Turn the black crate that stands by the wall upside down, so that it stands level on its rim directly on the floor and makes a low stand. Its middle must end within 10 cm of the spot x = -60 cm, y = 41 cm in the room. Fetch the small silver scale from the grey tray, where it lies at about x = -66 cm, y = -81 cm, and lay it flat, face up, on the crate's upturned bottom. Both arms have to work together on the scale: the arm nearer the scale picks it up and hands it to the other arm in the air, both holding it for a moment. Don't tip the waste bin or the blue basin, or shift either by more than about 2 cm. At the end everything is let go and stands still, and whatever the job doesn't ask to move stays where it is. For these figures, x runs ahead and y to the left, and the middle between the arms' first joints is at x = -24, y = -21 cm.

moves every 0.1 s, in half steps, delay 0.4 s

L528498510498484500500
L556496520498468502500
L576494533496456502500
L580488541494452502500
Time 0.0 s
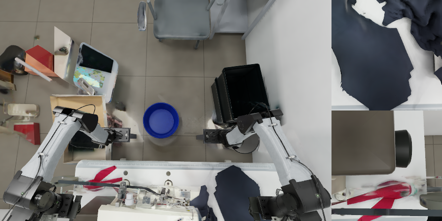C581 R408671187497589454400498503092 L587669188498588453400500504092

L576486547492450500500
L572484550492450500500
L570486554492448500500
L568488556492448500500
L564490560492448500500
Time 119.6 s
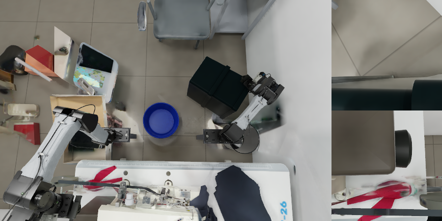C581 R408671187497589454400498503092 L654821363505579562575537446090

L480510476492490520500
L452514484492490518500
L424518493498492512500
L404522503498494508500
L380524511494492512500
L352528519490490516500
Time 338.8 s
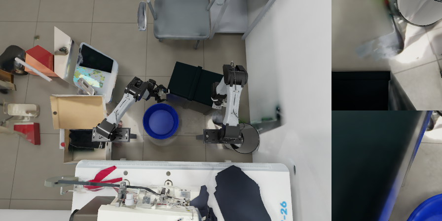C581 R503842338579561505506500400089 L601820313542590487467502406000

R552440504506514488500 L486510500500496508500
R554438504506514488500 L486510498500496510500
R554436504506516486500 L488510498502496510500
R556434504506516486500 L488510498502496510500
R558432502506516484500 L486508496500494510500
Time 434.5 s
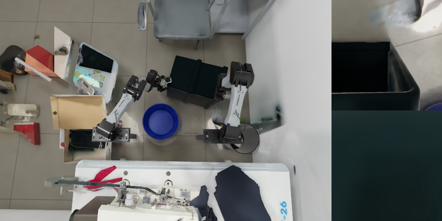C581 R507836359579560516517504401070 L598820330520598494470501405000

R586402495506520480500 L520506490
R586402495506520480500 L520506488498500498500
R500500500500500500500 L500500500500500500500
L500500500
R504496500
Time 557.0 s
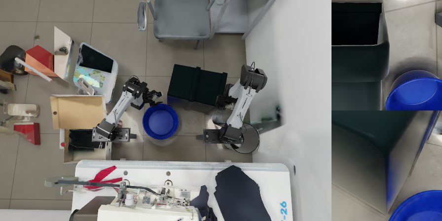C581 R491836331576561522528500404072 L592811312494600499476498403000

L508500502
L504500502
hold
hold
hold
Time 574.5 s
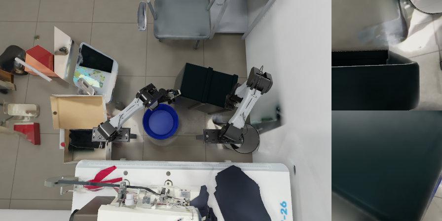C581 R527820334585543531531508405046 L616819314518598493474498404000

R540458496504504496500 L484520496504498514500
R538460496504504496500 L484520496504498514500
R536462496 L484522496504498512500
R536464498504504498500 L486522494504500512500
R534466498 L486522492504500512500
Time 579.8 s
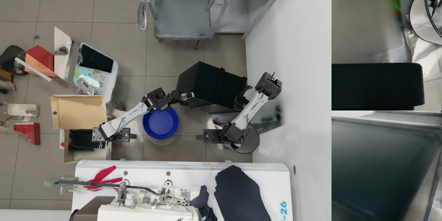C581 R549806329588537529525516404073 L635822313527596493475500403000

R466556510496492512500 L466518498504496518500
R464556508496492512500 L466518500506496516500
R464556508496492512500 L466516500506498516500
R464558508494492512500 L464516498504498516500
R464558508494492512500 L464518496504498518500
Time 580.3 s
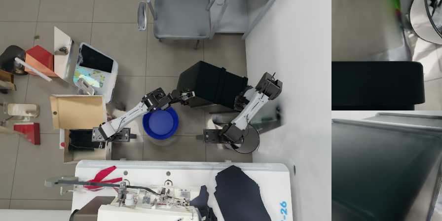C581 R550805330589535530525517405074 L635822313526596493474500403000

R464556508496492512500 L464518498506498516500
R464556508496492512500 L466516500506498516500
R464558508494492512500 L464518496504498518500
R464556508494492512500 L464518496504498518500
R464556508496492512500 L466516500506498516500
R464558508496492512500 L466516498506498516500
R464556508494492512500 L464516498506498516500
R464556508496492512500 L464518496504498518500
R500500500500500500500 L500500500500500500500
L500500500
R498504500
R498504500
R498504500
R498504500
R498504500
R498504500
R498504500
R502502500 L496506496498498506500
R506500498 L496510496498496510500
R514496496 L504514496500496512500
R522490496502500502500 L506518496504498514500
R530486494 L508520494504500514500
R530486494504500502500 L506520492504500514500
R528488494 L506518494504498514500
R526490496 L504518492504498516500
R526490496504500502500 L504518494506498516500
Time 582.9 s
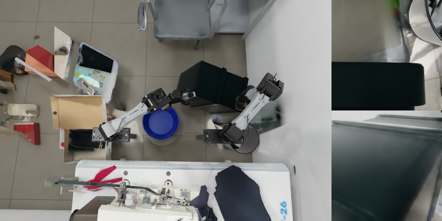C581 R552804330589535530525518405074 L637822313523597492476497403000

R528490496 L504518494506498516500
R526492498 L500518494506498516500
R522494500502500504500 L498516494504498514500
R516498500 L494516494504498512500
R514498502 L492514494504498512500
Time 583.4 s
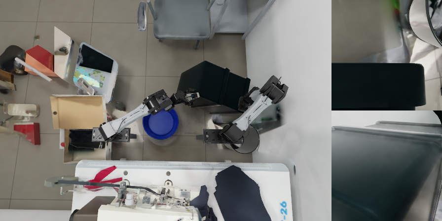C581 R558801328589533530524520405074 L642824312519598492475497403000

R514498502 L490514494504498514500
R514498502502498504500 L490514494504498514500
R510500504 L488514496504498512500
R506504504 L484512496502498512500
R502506506 L480510498502498510500
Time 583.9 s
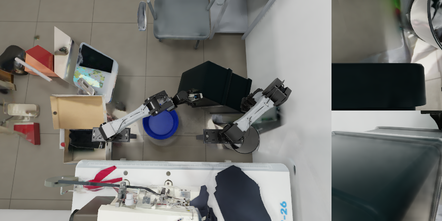C581 R562799327590533529522521405074 L646825311516599494475498403000

R500506506 L478510498502498510500
R498506506 L478510498502498510500
R498506506 L478510498502498510500
R498506506 L478510498504498508500
R498506506 L478510498502500508500
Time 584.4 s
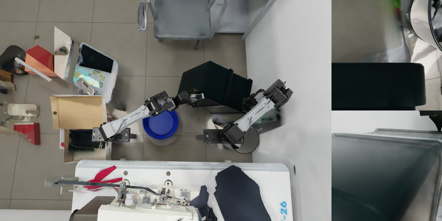C581 R565798327590533528522522405074 L647825310514599494475497403000

R498506506 L478510496502500508500
R498506506 L478510498502500508500
R498506506 L478510498502500508500
R498506506 L478510498502500508500
R498506506 L478510498502500508500
R498506506 L480510498502500508500
R508502500 L490512496504500508500
R518496496502500504500 L502516494504500508500
R528492494 L510520492504498510500
R532492492502500506500 L512520492502498512500
R532492494502500506500 L510522492502496512500
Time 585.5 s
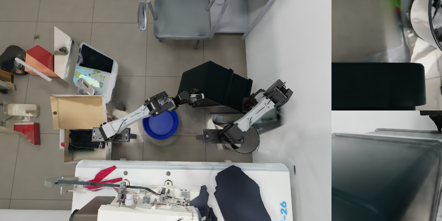C581 R565799327590533528522522405074 L647825310513599494476497403000

R532494494502498508500 L510520492502496510500
R530496496502498508500 L508520492504496512500
R530496496504498508500 L506520492504496512500
R526498498504498506500 L500486496502488510500
R522500500504498506500 L496452500502480510500
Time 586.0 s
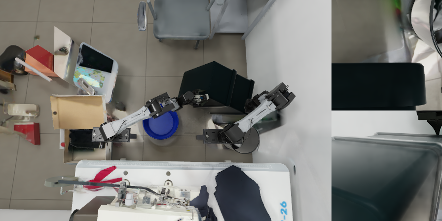C581 R571796325590534527520524405074 L652827309510599495475498403000

R518502500 L494426502500474508500
R520502500 L498404514502468502514
R518508502504496504500 L512392528502464494508
R510518506504496506500 L528388538504466488500
R500530512502494510500 L532384550506462482504
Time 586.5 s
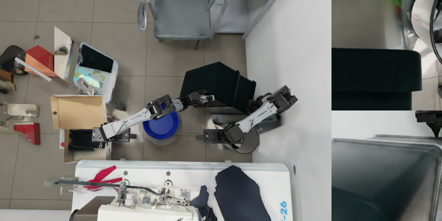C581 R579793323589537527518526405074 L654827307502600496480497402000

R492544516502492512500 L528382552504462480506
R486552520502490512500 L522394544502466482500
R484558520502490512500 L516398548502464482509
R476576522500488516500 L508398546504464482509
R464592530498486520500 L510404544504468482505
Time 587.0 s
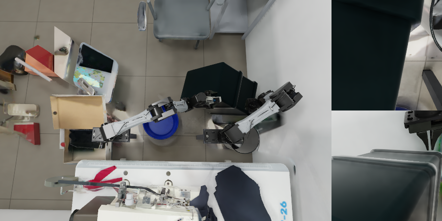C581 R588786319591535524515528405074 L645814309493600498501498400010

R456602536498484520500 L508404550504466480510
R456602538498484520500 L504402550504464482510
R456600538498482520500 L504408546504468482505
R452596538498482518500 L502406550506466482510
R450596540498482518500 L498406552506464482510
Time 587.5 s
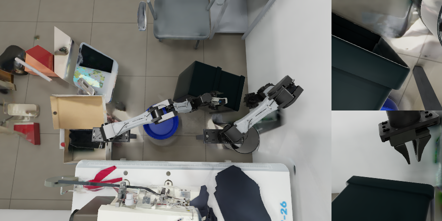C581 R595779316592532522512530405074 L639803314492600498522499402020

R446598544498482518500 L500414546506468482505
R446598546498482518500 L498414552508466482510
R444598546498482518500 L490412550508464482510
R450590538498484516500 L496420546508468482505
R460564536498486512500 L492420552508466482511
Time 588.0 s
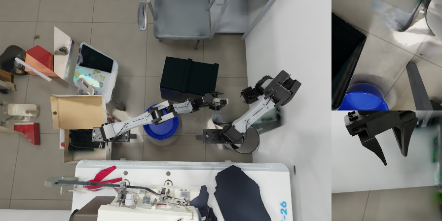C581 R597780315592533521511530405074 L631792320491600497543501410038

R474532530500488508500 L486418552508464484511
R488508518500494502500 L496426550510470482505
L494424562514466482510
R500500494 L488422564512462482510
R502500494 L498428560512470482506
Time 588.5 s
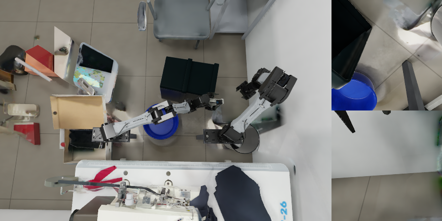C581 R592791317589539524513529405074 L622783327491599496562503421053

R504496494 L493426574518466482510
R504494496 L487424576518464484510
R504494496 L498430568518470482505
R504494496 L490436572520468484507
R504494496 L490440566518470484507
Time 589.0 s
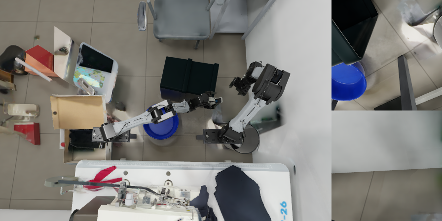C581 R590793320587541527516530406074 L611778331489599492578504438068

R502494498 L488442564518470484500
R502496498 L490450560518472484500
R502496500 L496458552518478486500
R504492500 L502462548518482486500
R504492500 L504464546516486486500
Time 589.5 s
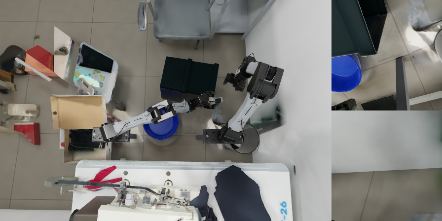C581 R590793320587541527516530406074 L602774337489599491590506457083

R504494500 L508466544514488486500
R504494500 L510468544516490484500
R504494500 L510470542514490484500
R504494500 L510474540514490486500
R502494502 L510474540514490486500
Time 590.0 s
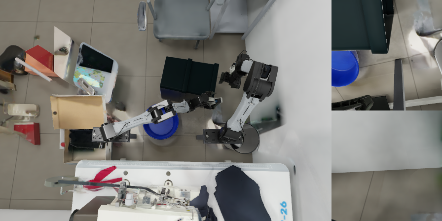C581 R590793320587541527516530406074 L595774339489599491595508469083

R504492502 L516474538514494486500
R504494500 L520474538514496486500
R504494500 L524474536514498486500
R502494500 L524474536514498486500
R502494502 L524474536514498486500
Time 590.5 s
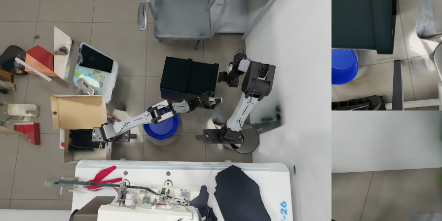C581 R590793320587541527516530406074 L592774340489599492596509474083

R502494500 L524474534512498486500
R504494500 L522474530510500486500
R502494500 L518476526510500488500
R502494500 L512480518508500492500
R502496500 L508482512506500494500
R502496500 L504488508
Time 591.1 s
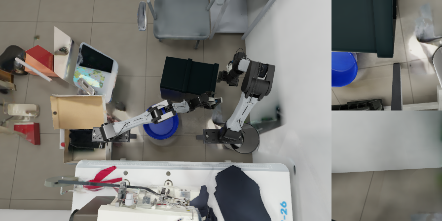C581 R590793320587541527516530406074 L593773342490599494597508476083

R502496502 L502494504
R502496502
R502496500
R502496500
R472494502498498502500 L512506500504502506494
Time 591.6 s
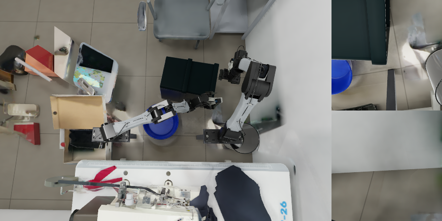C581 R590793320587541527516530406074 L595771345495600497597504476083

R442494502496496502500 L524512500506502512494
R420498499492494506500 L530518496508502516500
R410498507488492506500 L532528488506502520495
R406498513488490506500 L524536482506500522495
R406500511486492506500 L514546474502498524500
R406502507486492506500 L502560464500498528500
R406502503486492506500 L492572454498498530500
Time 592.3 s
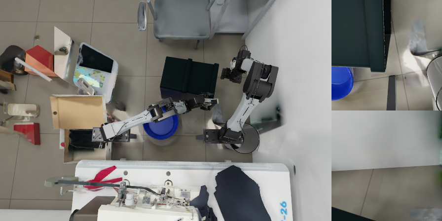C581 R582792318587541527516529406074 L599771347493600504597508476077

R406502501486492506500 L486578448496500530500
R406504503486492506506 L478580442496500530500
R406506503486492504506 L476582442496500530500
R406508503486492504500 L474580440496500530500
R404510501484492506500 L470582438496500532500
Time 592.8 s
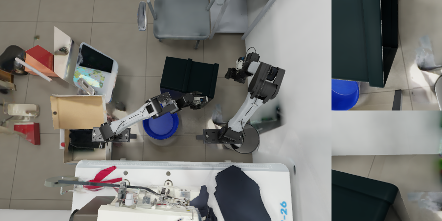C581 R565792320584545529519524405074 L605773350486598514596517476074

R404512501484492506500 L468580438498500532500
R406510501486494504500 L466578440498500532500
R406512499486494504500 L462578440498500532500
R404514497486494506500 L460578440498500532500
R406514495486494506500 L460576440498500532500
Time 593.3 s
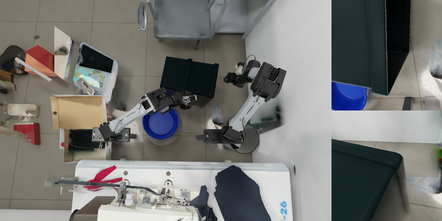C581 R545793320581550530524518405079 L605783347475594521593530477074

R408514495486494504500 L458576440498500532500
R408514495486494504500 L458574444500500532500
R406518495486494506500 L456572446500500532500
R404520491486494506500 L454570452502500532500
R404522489486496506500 L454568462502502532500
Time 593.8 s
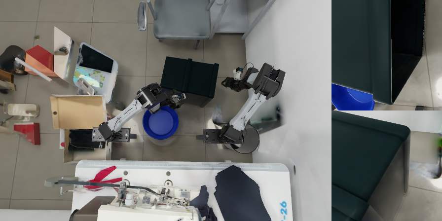C581 R527795322579554530528512405079 L603793344464590526589541479074

R408524485486498508500 L456562470504502530500
R430524482488500508500 L464548474502502524500
R440524478490502506505 L464540476500502522500
R444522476490502506505 L466536480500502520500
R440526476490500506500 L466536480498504520500
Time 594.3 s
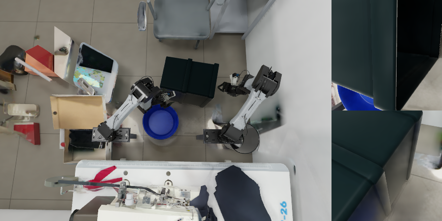C581 R510796324576557532534506406079 L599804341454584530583552481074

R444528474490500506500 L464536476496504520500
R450530470490502508500 L466534474494504518500
R452534466488502508500 L466532472494504518500
R454534466488502508500 L464532472492502518500
R454534464486500508500 L464532472492502518500
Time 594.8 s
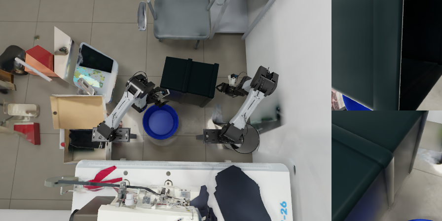C581 R502796326576557532536504407084 L597808342450580534580557484074

R454536462486500510500 L462532472492502516500
R456536462486500510500 L462532470492502516500
R462534464488500508500 L464530468492502516500
R466534462488502508500 L468526466492502516500
R470534460488502508500 L470524466492502516500
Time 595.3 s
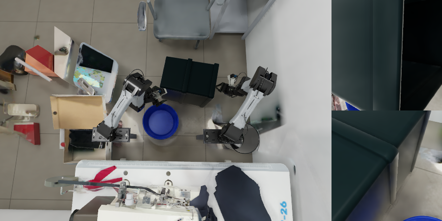C581 R498796327576557532537504407084 L596810344449578536579559484074

R472532462488502508500 L470524466492502514500
R472532462488500508500 L472524466492502514500
R470534462488500508500 L476520470492500512500
R476528470490500508500 L484510480494500508500
R488514484494500504500 L492502490
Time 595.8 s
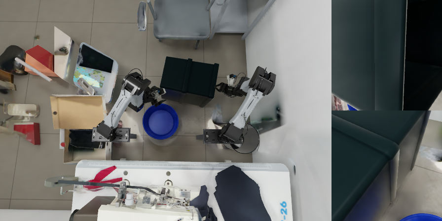C581 R497797327576557532536503407084 L595811344448577536578560484074

R496502496 L496500494
L498502494
L498502494
L500502496
hold
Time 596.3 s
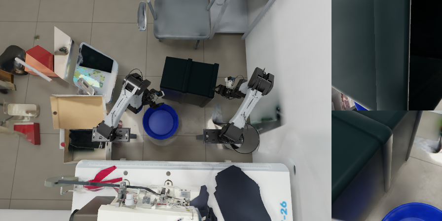C581 R493801323574561529536500407084 L592813340444575534575564482074

hold
hold
hold
hold
L484524510
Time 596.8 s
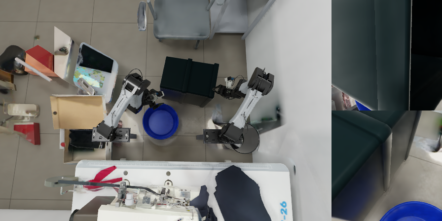C581 R493801322573562528536500407084 L592813340443575534574564482074

L468544522
L470540520
L474530522500500500494
L486522528504502498494
L492518532506502496488
L490514522502502498488
L494508516502502498488
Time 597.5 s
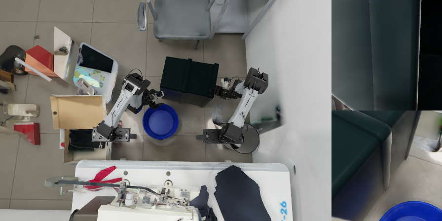C581 R493801322573562528536499407084 L587819340442575532574565481074

L502502518502500496488
L504500516504500496488
L504498516504500496488
L506500514502500494488
L508502514502500492488
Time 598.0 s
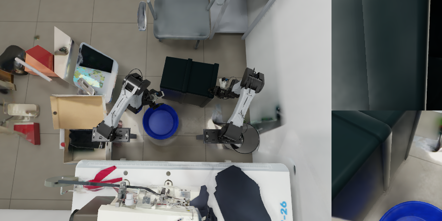C581 R493801322573562528536499407084 L584823342442575533573565480055

L510504514502500492488
L516508512500500488488
L522512510498502484488
L524514508498502484488
L526516508496502482488
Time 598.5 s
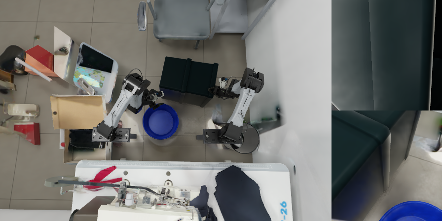C581 R493801322573562528536499407084 L582821343438571534570569482037

L528518506496504480504
L530518506496504480500
L530518506496504480500
L526524490490506480500
L524530474486508480500
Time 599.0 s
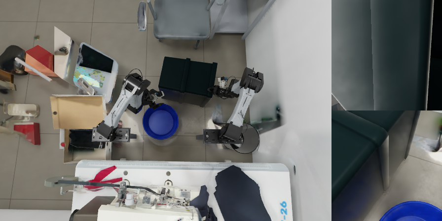C581 R493801322573562528536499407084 L581820343436569534568571484034

L522532460484512480500
L520534446482516480500
L514534428478520480500
L509534412476524482500
L505536400472526482500
L503536396472526482500
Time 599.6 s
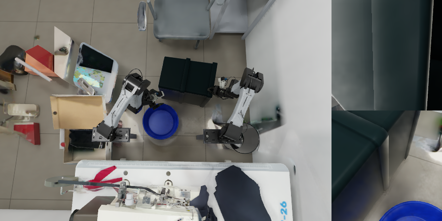C581 R493801322573562528536499407084 L581820343437569536568571484033

L501536390472524484500
L499536384472524484500
L495536378472522486500
L493538372472522486500
L501538372472518486500
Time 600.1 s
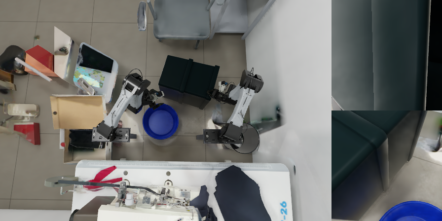C581 R493801322573562528536499407084 L579820338443569545567571476033

L509536370472516484500
L529532388476500480500
L545528406480488478500
L558520434486478476500
L564510460494472476500
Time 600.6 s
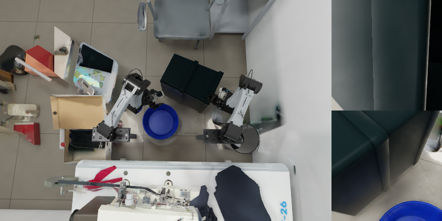C581 R493801322573562528536499407084 L579820329451569553562570466034

L568506478498468474500
L568506486498470474500
L564506490500474474500
L560506492500476472500
L558506494500478472500
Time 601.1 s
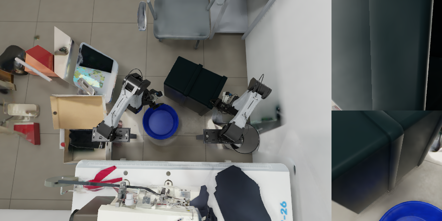C581 R493801322573562528536499407084 L586822321449571548563569465034

L560506498502480472500
L562506500504480470500
L566506504506480470500
L566506506506482468504
L570506510508482468500
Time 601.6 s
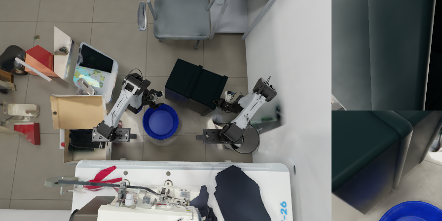C581 R493801322573562528536499407084 L590822320442571541564570469033

L574506513508482470500
L572506514508482468500
L568506514510486468500
L564506512510488468500
L564506512510488468500
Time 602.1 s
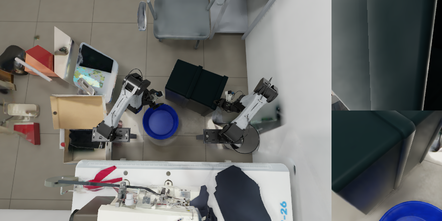C581 R493801322573562528536499407084 L591822320439571536565571471031

L564506512510488468500
L564506512510488468500
L564506512510488468500
L564506512510488468500
L564506512510488468500
L564506512510488468500
L564506512508488468500
L564506512510488468500
L564506512510488468500
L500500500500500500500
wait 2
L506500500
L516504492502504482500
L528508484502506466500
L544512472496502466500
L564516460488496468500
L574510485494490468500
